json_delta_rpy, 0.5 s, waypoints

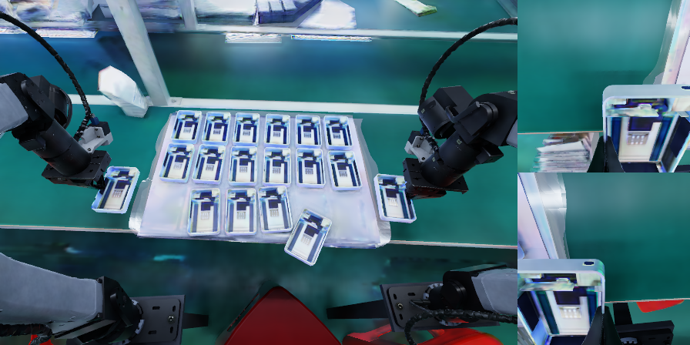R 208 -285 84, -2 0 -100, -15 -99 0, 2. L 261 392 83, -1 0 -100, -10 -99 1, 2. Camera -11 62 566, 51 -3 -86, -5 -100 1

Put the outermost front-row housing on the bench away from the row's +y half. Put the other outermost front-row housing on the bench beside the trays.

{"right": {"position": {"x": 50.8, "y": -93.2, "z": 0.4}, "rotation": {"roll": 0.8, "pitch": -0.4, "yaw": 4.2}, "grip": 0.00}, "left": {"position": {"x": 60.4, "y": 62.8, "z": -7.9}, "rotation": {"roll": 0.3, "pitch": 0.0, "yaw": 0.5}, "grip": 0.00}}
